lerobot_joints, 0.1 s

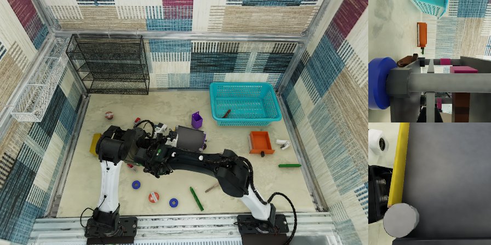R joints 68 126 106 -65 44 83, 276 60 106, 65 -22 -73, -29 -96 2, 26. L joints -15 130 46 81 73 -87, 343 46 76, 3 -100 -2, 2 -2 100, 6. Camera -168 33 982, 57 -3 -82, -2 -100 1
{"right_j1.pos": 67.8, "right_j2.pos": 126.4, "right_j3.pos": 105.7, "right_j4.pos": -65.0, "right_j5.pos": 44.2, "right_j6.pos": 82.5, "right_grip.pos": 28, "left_j1.pos": -15.1, "left_j2.pos": 130.3, "left_j3.pos": 46.2, "left_j4.pos": 80.7, "left_j5.pos": 73.4, "left_j6.pos": -87.1, "left_grip.pos": 6}

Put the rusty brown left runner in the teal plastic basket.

{"right_j1.pos": 67.6, "right_j2.pos": 125.7, "right_j3.pos": 105.7, "right_j4.pos": -64.9, "right_j5.pos": 43.9, "right_j6.pos": 82.5, "right_grip.pos": 28, "left_j1.pos": -15.1, "left_j2.pos": 129.8, "left_j3.pos": 45.9, "left_j4.pos": 79.2, "left_j5.pos": 72.2, "left_j6.pos": -85.9, "left_grip.pos": 0}
